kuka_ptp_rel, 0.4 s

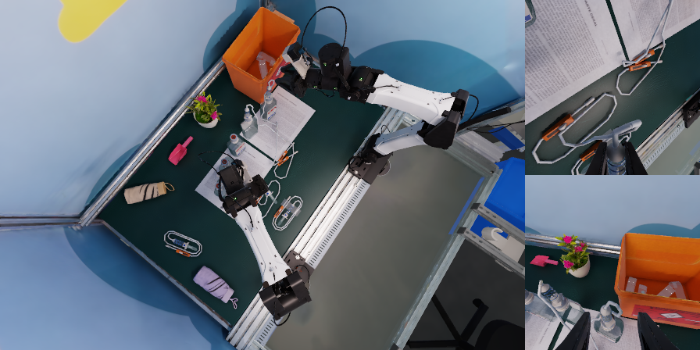R joints 9 78 68 -15 -4 0, 429 -225 296, 88 21 -42, 22 -98 -3, 40. L joints -25 98 79 -59 29 -8, 283 80 139, -5 -51 -86, -33 -80 49, 17. Camera 211 167 941, 11 -14 -98, -80 -60 0

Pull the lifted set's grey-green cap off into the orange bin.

R: PTP_REL {A1 7.17, A2 -10.28, A3 -12.35, A4 6.87, A5 2.05, A6 1.02}
R: GRIP(39.6)
L: PTP_REL {A1 1.12, A2 -2.14, A3 -1.36, A4 5.02, A5 2.41, A6 -11.33}
L: GRIP(0.0)
